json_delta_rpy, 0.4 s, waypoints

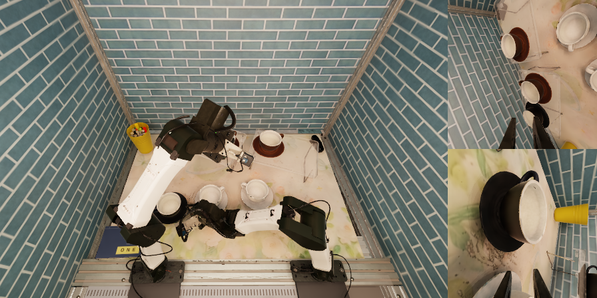R 217 196 93, 51 70 -50, 47 26 84, 26. L 297 32 408, 55 -46 -70, -54 44 -71, 18. Camera -132 57 892, 65 -1 -76, -1 -100 0

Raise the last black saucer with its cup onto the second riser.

{"right": {"position": {"x": -38.5, "y": 8.1, "z": -52.8}, "rotation": {"roll": -2.5, "pitch": -13.4, "yaw": 2.0}}, "left": {"position": {"x": -0.3, "y": 0.2, "z": 1.9}, "rotation": {"roll": -0.1, "pitch": -0.2, "yaw": -0.1}, "grip": 0.19}}
